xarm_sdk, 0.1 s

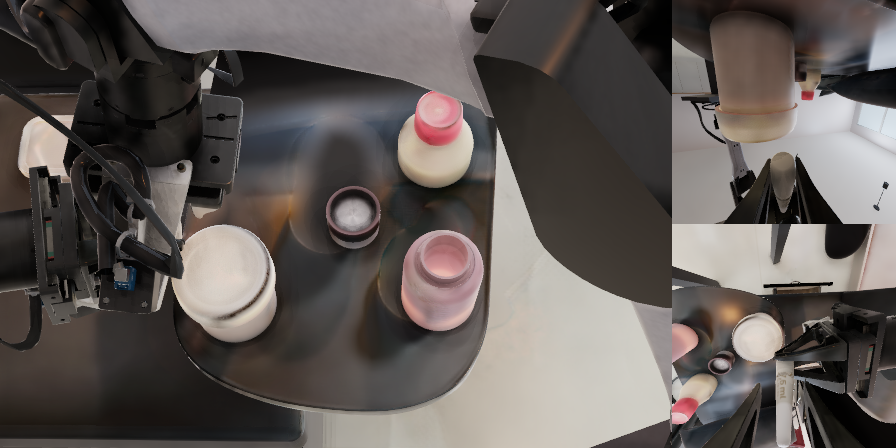R 298 58 772, 0 16 -99, 38 91 15, 41. L 299 69 727, -11 -98 -18, 99 -11 -1, 22. Camera -5 9 1328, 40 -9 -91, -32 -95 -5
right.set_servo_cartesian([298.3, 57.8, 772.4, 171.3, -3.8, 158.1])
right.set_gripper_position(378)
left.set_servo_cartesian([299.3, 69.4, 726.6, -175.6, 79.8, 87.9])
left.set_gripper_position(201)

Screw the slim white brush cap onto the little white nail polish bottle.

right.set_servo_cartesian([299.1, 57.9, 775.8, 170.8, -3.5, 158.0])
right.set_gripper_position(374)
left.set_servo_cartesian([299.4, 69.7, 726.8, -175.6, 79.8, 87.9])
left.set_gripper_position(0)
